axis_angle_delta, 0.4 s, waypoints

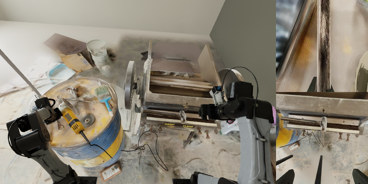R 274 -351 298, 46 2 -89, 2 -100 -1, 92. L 381 562 15, 38 30 -87, 69 -73 4, 13. Camera -60 4 838, 64 -1 -77, 2 -100 3

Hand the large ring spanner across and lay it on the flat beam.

right position: 1.6 2.8 -1.4; rotation: 0.69 0.15 -0.71 8.6; gripper: 8.3
left position: 0.9 0.5 3.4; rotation: 0.53 -0.85 -0.03 3.2; gripper: 0.0
